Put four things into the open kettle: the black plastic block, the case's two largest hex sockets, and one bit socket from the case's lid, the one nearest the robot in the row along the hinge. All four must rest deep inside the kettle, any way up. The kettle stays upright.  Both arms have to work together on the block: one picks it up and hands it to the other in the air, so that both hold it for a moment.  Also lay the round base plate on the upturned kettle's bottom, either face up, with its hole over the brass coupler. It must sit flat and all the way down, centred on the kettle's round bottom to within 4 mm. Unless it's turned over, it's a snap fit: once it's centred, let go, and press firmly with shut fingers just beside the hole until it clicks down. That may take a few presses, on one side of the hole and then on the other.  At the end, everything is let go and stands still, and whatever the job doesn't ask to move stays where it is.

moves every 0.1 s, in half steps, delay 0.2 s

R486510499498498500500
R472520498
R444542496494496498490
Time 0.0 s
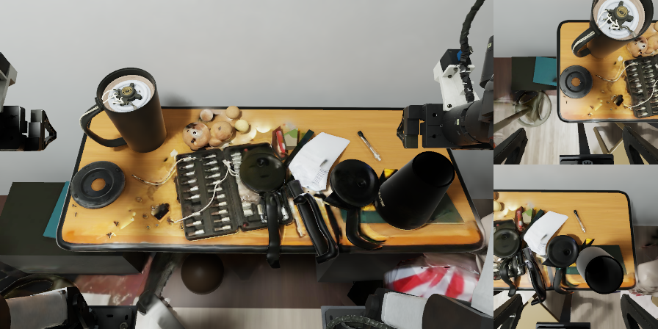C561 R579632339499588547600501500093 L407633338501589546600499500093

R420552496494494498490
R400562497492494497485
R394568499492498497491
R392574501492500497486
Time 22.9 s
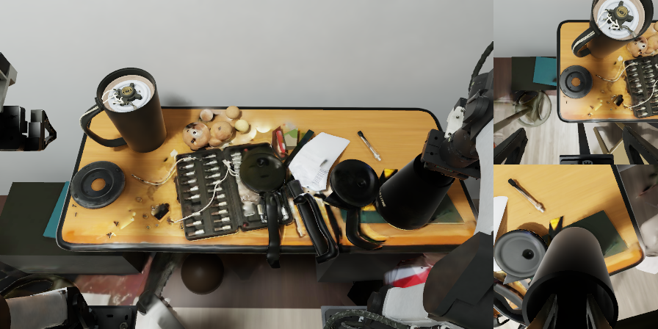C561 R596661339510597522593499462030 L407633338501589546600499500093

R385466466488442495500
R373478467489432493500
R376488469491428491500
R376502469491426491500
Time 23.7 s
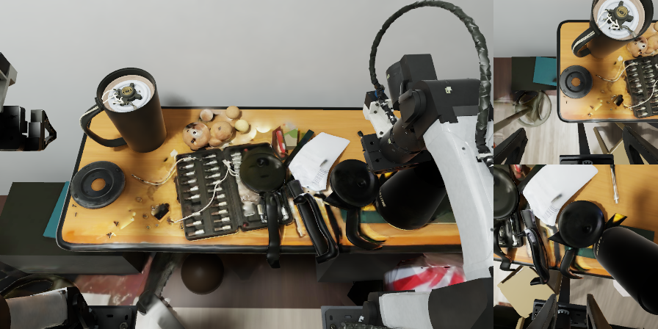C561 R561656334499599517597496525030 L407633338501589546600499500093

R371552489495414488495
R369558493495412488500
R367558491495412488500
R365556491497410490500
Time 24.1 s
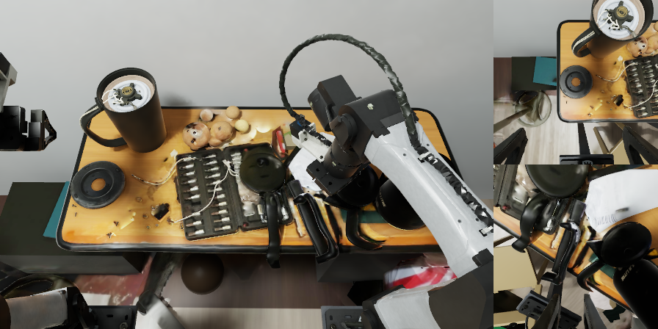C561 R539665330497599510573495568024 L407633338501589546600499500093

R363554491497410492500
R359546496498408494500
R358544498498408496494
R359548494496410498494
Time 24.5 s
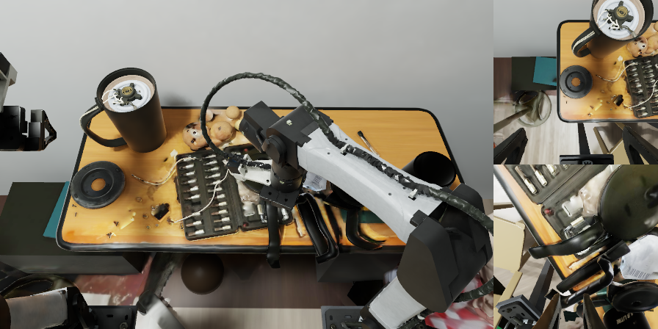C561 R521676327500600502539498592023 L407633338501589546600499500093

R393562485498430498500
R422572479498448500500
R456560479498470500500
R475552484498484500500
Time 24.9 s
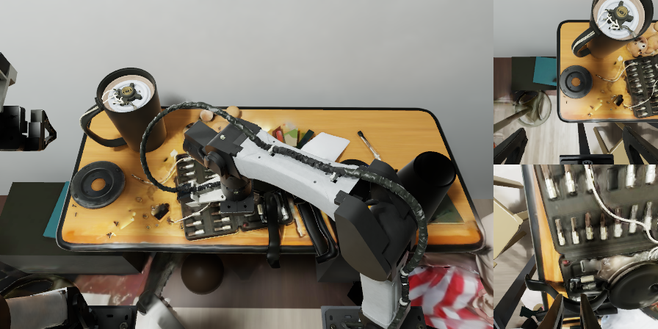C561 R497688326502600500493500600018 L407633338501589546600499500093

R485532487498492500500
R489516489
R491506489
R495504486
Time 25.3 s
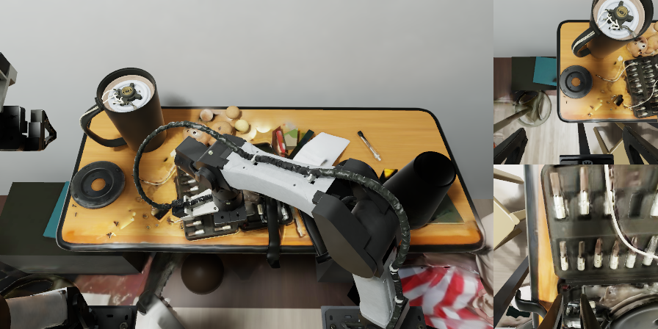C561 R494695325502600501485500599018 L407633338501589546600499500093

R497504484
R499504484
R501504486
R503504490
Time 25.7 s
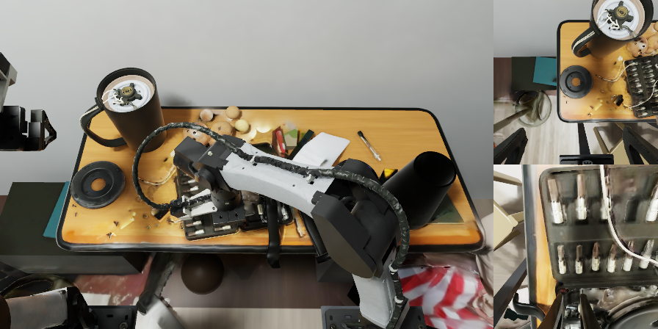C561 R493695325501600501484499599018 L407633338501589546600499500093

R506502494
R506502496
R504500498
hold
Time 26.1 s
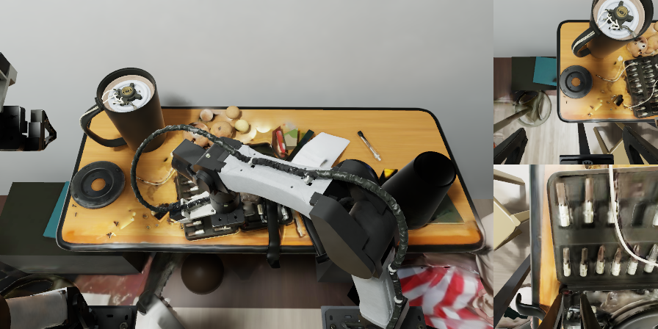C561 R492696324501600500483500599018 L407633338501589546600499500093

hold
hold
hold
hold
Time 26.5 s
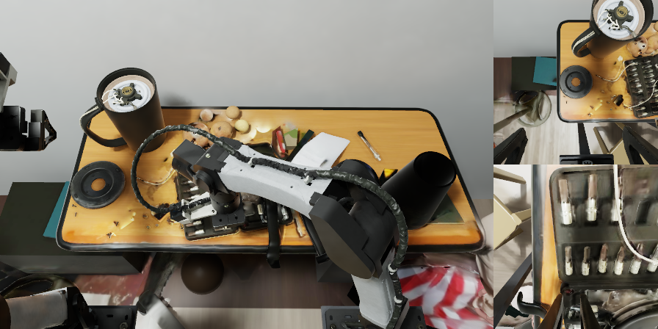C561 R493696324502600499483501599018 L407633338501589546600499500093

R496514494
R489528491
R487542489502502502500
R485550493
R486544503504506504500
R485538509504506506500
R485522513505506508500
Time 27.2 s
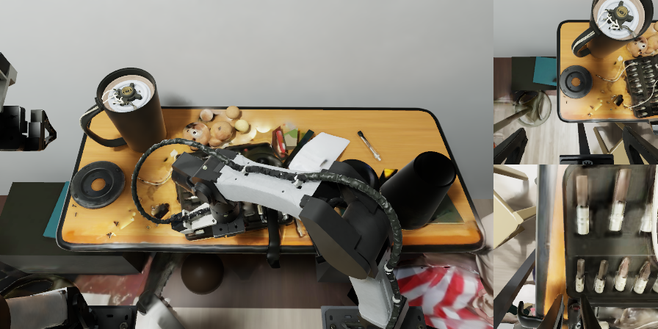C561 R493702321504600498481503598018 L407633338501589546600499500093

R489520511504504506500
R489520511504504506500
R489520511504504506500
R489520511504504506494
R489520511504504506494
R489520509502504506492
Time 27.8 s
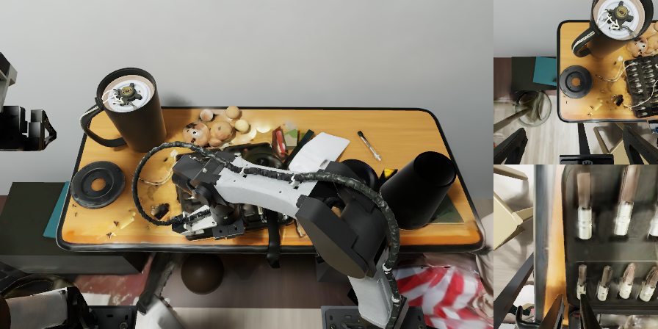C561 R493704321505600498482503598017 L407633338501589546600499500093

R490520505502504506493
R490520503500504504495
R492520499
R494520496
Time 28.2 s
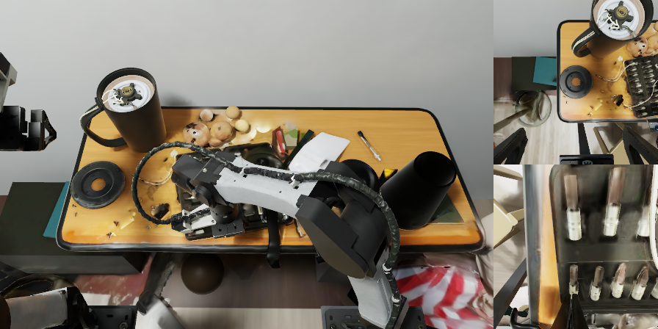C561 R493704322504600501482500598002 L407633338501589546600499500093

R494520496
R494520496
R494520496
R494520496
R494520496
R494520496
R494520496
R494520496
R494520496
R494520496
R494520496
R494520496
R494520496
R494520496
R494520496
R494508496
R494498496
R494488494496502502507
R494478496496502504507
R492480497498502504516
R492480501500502504513
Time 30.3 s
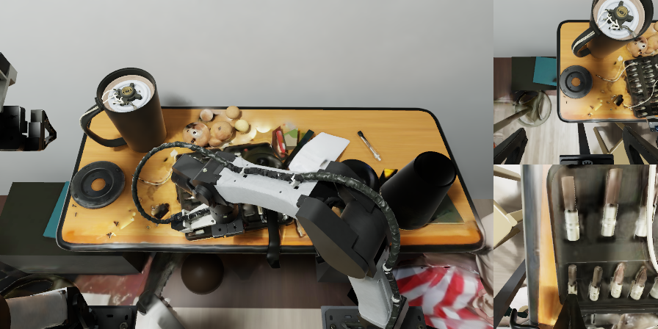C561 R492704322504600501482500598002 L407633338501589546600499500093

R492480505502502504507
R492480507
R492480507
R492480507
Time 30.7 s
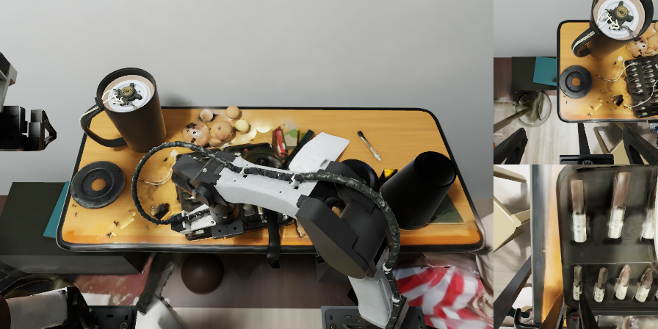C561 R492704321503600499483502598016 L407633338501589546600499500093

R492480507
R492484507
R496488504
R498490504
R500492504
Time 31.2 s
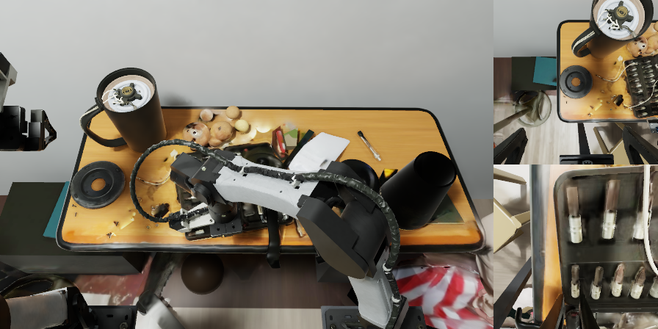C561 R492703321503600499483501599016 L407633338501589546600499500093

R498492504
R498492504
R498492504
R500494502
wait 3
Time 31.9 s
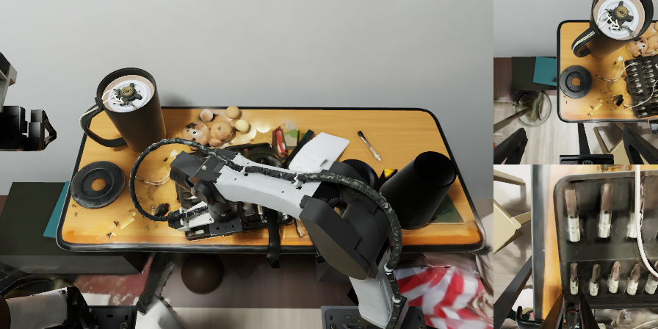C561 R491701322502600500483500599016 L407633338501589546600499500093

R502504500
R502504500
R502504500
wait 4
R500510500
R500516500
R500524500
R502532498
R504536498
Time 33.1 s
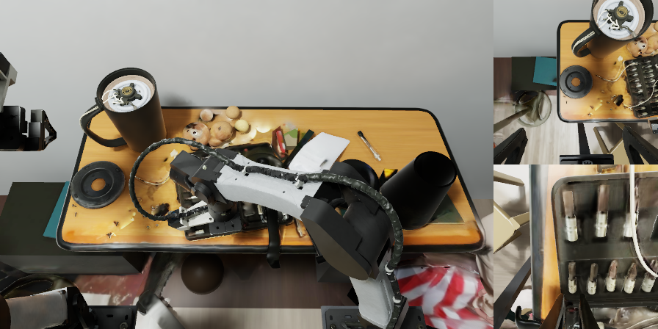C561 R491701322501600501483499599016 L407633338501589546600499500093

R502536500
R502530500
R502526500
R504526498
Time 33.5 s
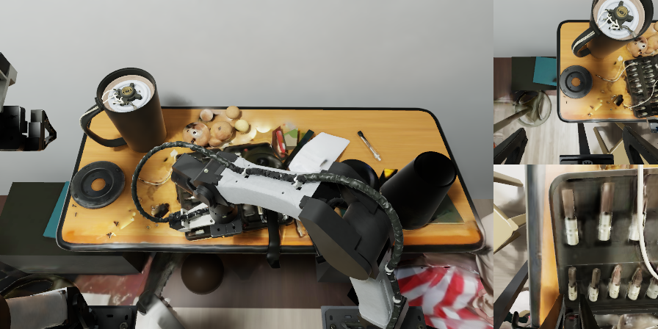C561 R491703322501600501483499599016 L407633338501589546600499500093

R506526498496500496500
R506526496496500494500
R506524496496500494500
R506522496496500496500
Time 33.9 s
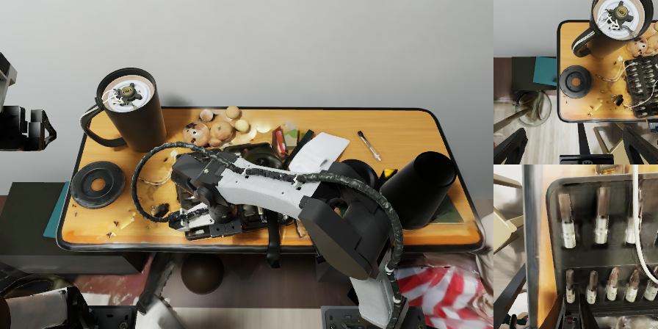C561 R491704322500600502483498599016 L407633338501589546600499500093

R504512498
R502504500
hold
hold
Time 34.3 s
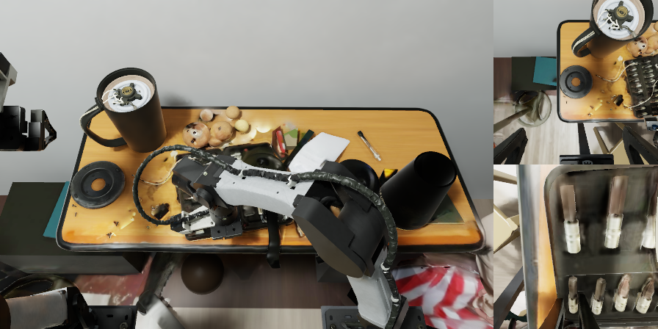C561 R491706322502600500483500599016 L407633338501589546600499500093

R500502500500500500494
R498502500500500500494
R500502498500500500492
R500502500500500500494
R500500500500500500495
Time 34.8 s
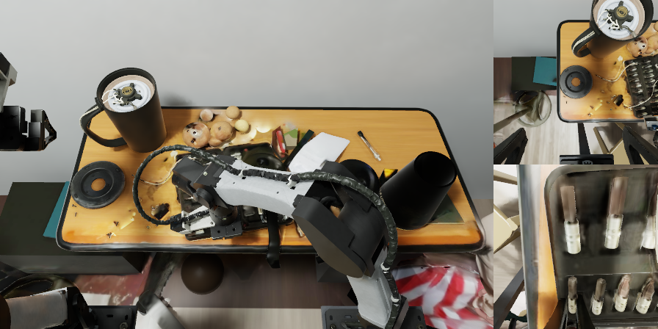C561 R491706322502600500483500599009 L407633338501589546600499500093

R500502500500500500495
R500500500500500500495
R500500500500500500504
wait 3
R500484500
R500466500
R502430500
R502394500
R521366507504514504500
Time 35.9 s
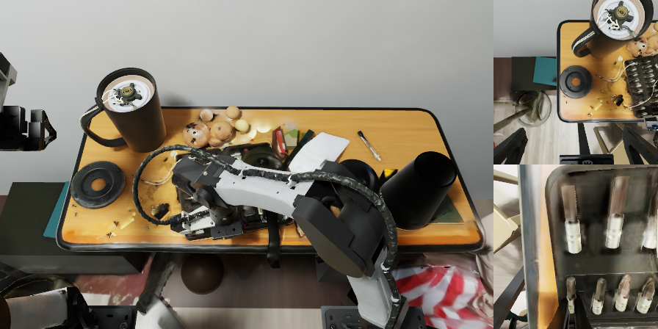C561 R492706321502600500483501599007 L407633338501589546600499500093

R547352507506528506500
R595364507509552507500
R625382515511572507500
R645404516511586507500
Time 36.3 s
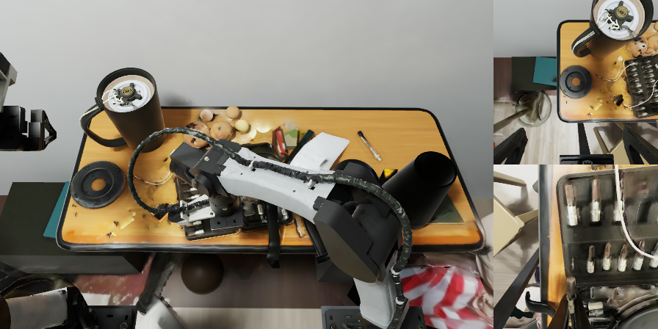C561 R492694322502600500486500599007 L407633338501589546600499500093

R649418514510590505500
R643424514510590505500
R643424514513590507500
R643426514513590507500
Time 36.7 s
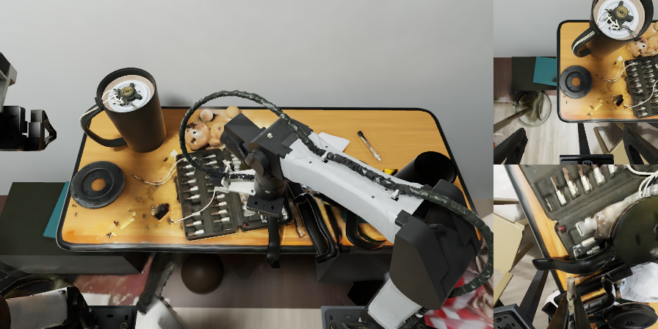C561 R515678326498600505530496595007 L407633338501589546600499500093

R643426512513590507500
R643428510512590505500
R643430506512588505500
R641426506512586505500
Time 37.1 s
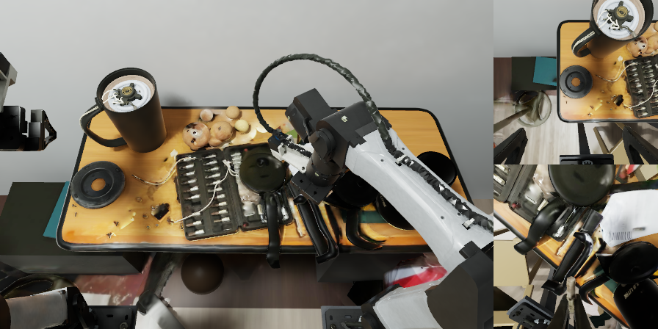C561 R538668329497599512571494570007 L407633338501589546600499500093

R639420510515586507500
R633422513519582507500
R627432511518580505500
R619450506516574505500
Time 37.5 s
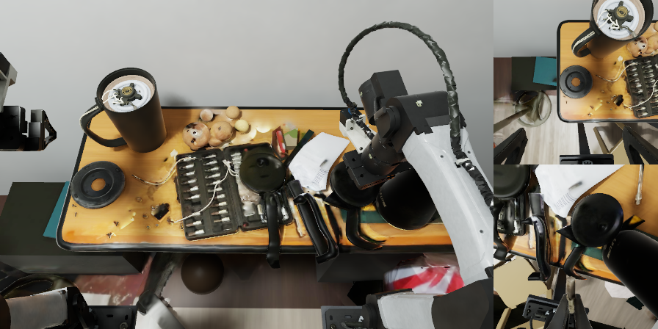C561 R558661331501599514594495535007 L407633338501589546600499500093

R611460508516570505500
R599474511514562505500
R589484516514556505500
R567486519514544503500
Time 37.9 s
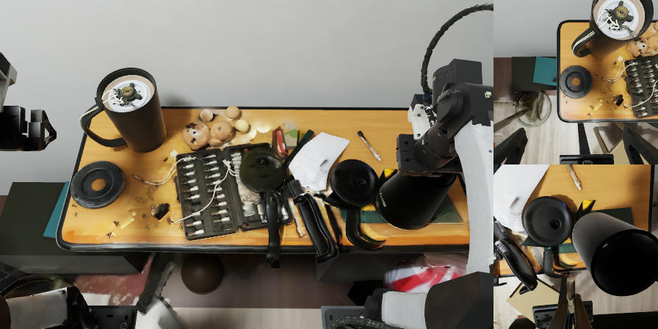C561 R580656333506598518600495493007 L407633338501589546600499500093

R554482520516534501500
R529476518516520499500
R517472517516512497500
R509470513514506497500
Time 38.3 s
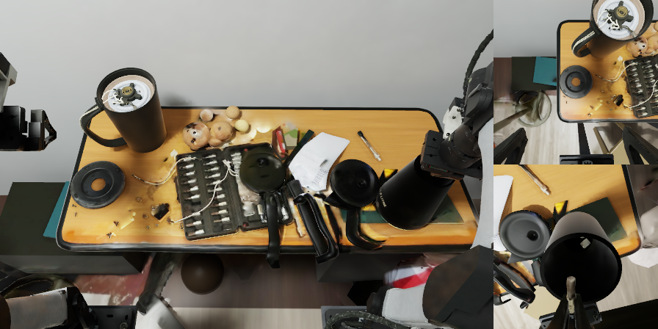C561 R592658333508598516594498467007 L407633338501589546600499500093

R507470512514506497500
R507470512512504497500
R507472512512504497500
R505476508510504497500
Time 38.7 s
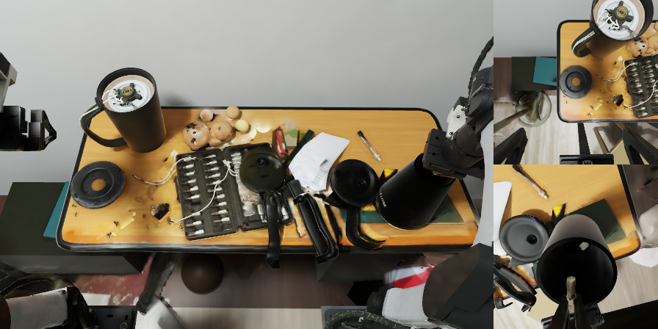C561 R593658334508598517594499465007 L407633338501589546600499500093

R502486504506502498500
R500492500
R500492500
R500492500
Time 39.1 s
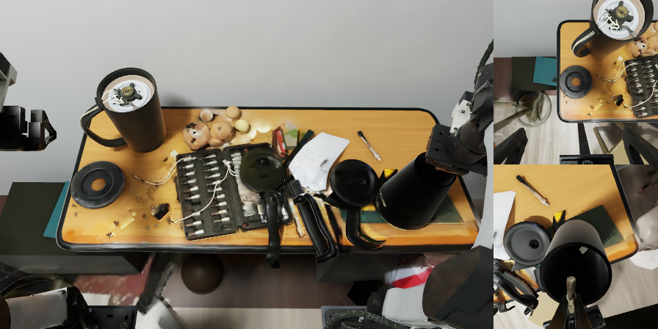C561 R594655335509598520593499463007 L407633338501589546600499500093

R500494500
R500496500
hold
hold
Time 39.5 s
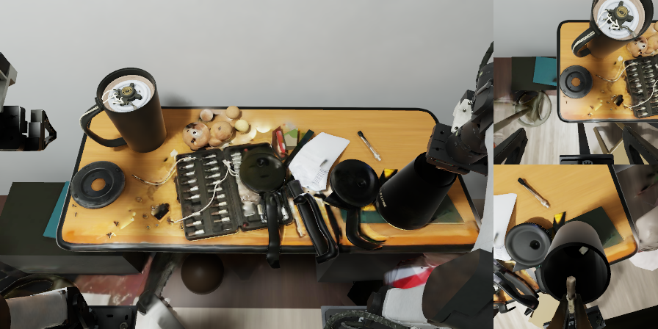C561 R594654336509597521593499463007 L407633338501589546600499500093

hold
R504516502
R506532506
R509554509
R513570509
R513568511
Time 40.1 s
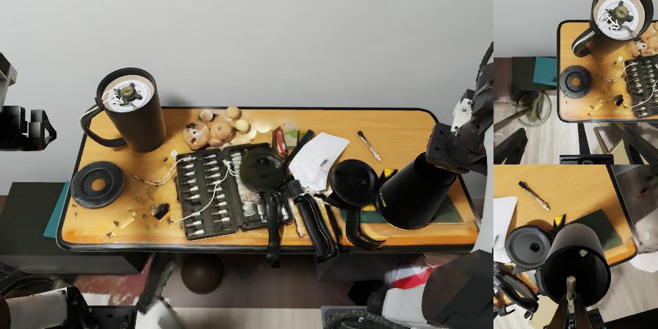C561 R594656336510597523593499463007 L407633338501589546600499500093

R515558515500500500500
R511540511
R507528508
R502522502498498502514
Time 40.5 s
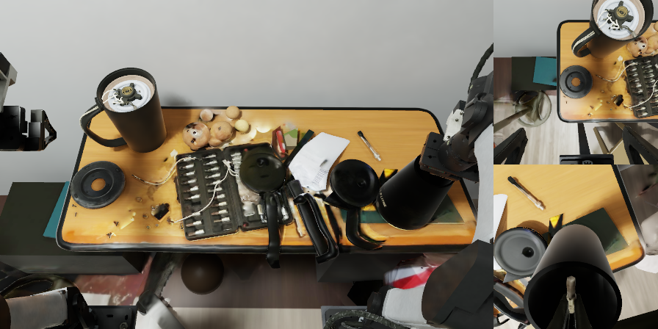C561 R596664338510597522592499462007 L407633338501589546600499500093

R500522498496498502512
R500524494494498502508
R498524494492498503500
R498520494494498502500
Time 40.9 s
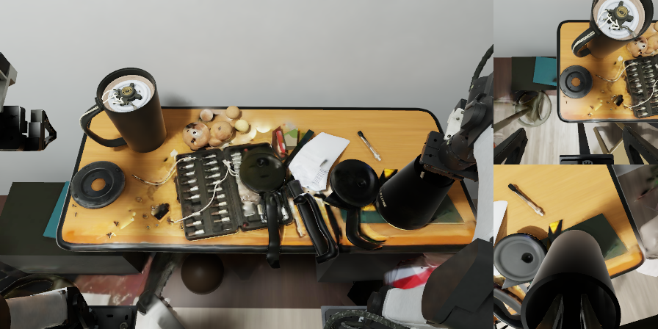C561 R597664339511596525592499461019 L407633338501589546600499500093

R500512496
R500510498
R500506500
hold
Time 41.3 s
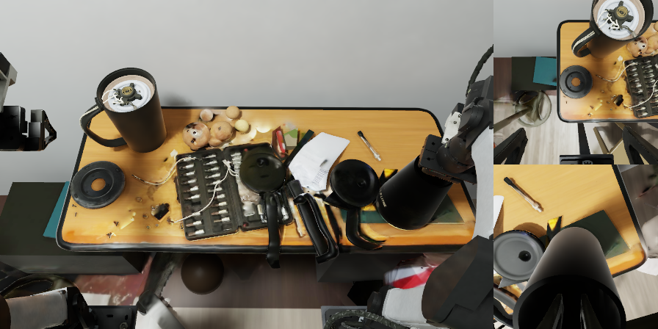C561 R596667338510597523592499462019 L407633338501589546600499500093

hold
hold
hold
R498482494 L510514499500504500500
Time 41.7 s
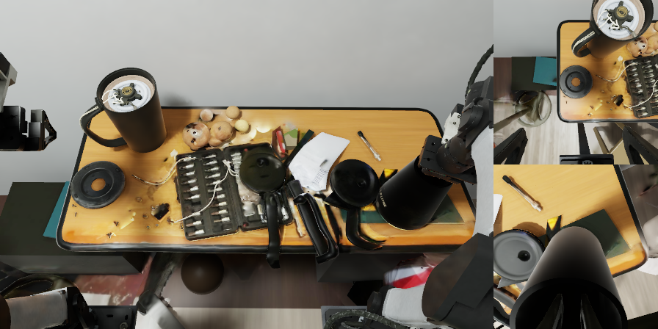C561 R596667338510597522593499462019 L407633338501589546600499500093

R495464490 L520528499500510500500
R491434485 L542560497500520500489
R491408481 L562576498504530500489
R457412481501496510500 L578594501508540501485
R422432479498492522500 L587600506512544499490
